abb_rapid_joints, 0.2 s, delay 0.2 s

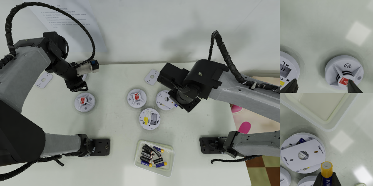R joints 53 95 76 -75 7 102, 181 -100 115, 5 -12 -99, -75 -66 4, 13. L joints 8 92 70 -67 7 71, 283 331 99, 3 -11 -99, -89 -46 2, 71. Camera 43 73 624, 33 -1 -94, -2 -100 0
T_ROB_R: MoveAbsJ [53.1,94.5,75.9,-75.2,6.8,101.8], vmax, fine, tool0;
T_ROB_R: g_MoveTo 13.4;
T_ROB_L: MoveAbsJ [8.3,92.0,69.6,-66.6,6.5,70.7], vmax, fine, tool0;
T_ROB_L: g_MoveTo 71.4;

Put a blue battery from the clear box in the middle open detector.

T_ROB_R: MoveAbsJ [59.1,96.3,78.8,-74.2,9.5,98.4], vmax, fine, tool0;
T_ROB_R: g_MoveTo 8.4;
T_ROB_L: MoveAbsJ [18.7,96.6,76.9,-68.3,7.5,74.5], vmax, fine, tool0;
T_ROB_L: g_MoveTo 71.9;
